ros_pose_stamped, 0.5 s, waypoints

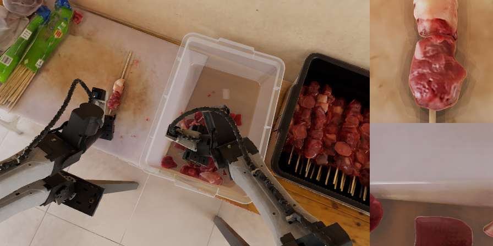R 251 34 39, -8 60 -80, 100 9 -4, 60. L 247 295 19, 61 11 -78, 16 -99 -2, 33. Camera 148 -7 742, 23 9 -97, 38 -93 0
right_pose: {position: {x: 0.2508, y: 0.0337, z: 0.0393}, orientation: {x: -0.645, y: -0.695, z: -0.202, w: 0.245}}
right_gripper: {position: 0.0599}
left_pose: {position: {x: 0.2471, y: 0.2946, z: 0.0190}, orientation: {x: -0.941, y: -0.073, z: -0.329, w: 0.035}}
left_gripper: {position: 0.0328}

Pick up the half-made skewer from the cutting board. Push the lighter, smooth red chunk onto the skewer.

right_pose: {position: {x: 0.2580, y: 0.0446, z: 0.0244}, orientation: {x: -0.656, y: -0.686, z: -0.213, w: 0.232}}
right_gripper: {position: 0.0596}
left_pose: {position: {x: 0.2487, y: 0.2936, z: 0.0155}, orientation: {x: -0.942, y: -0.062, z: -0.330, w: 0.026}}
left_gripper: {position: 0.0321}
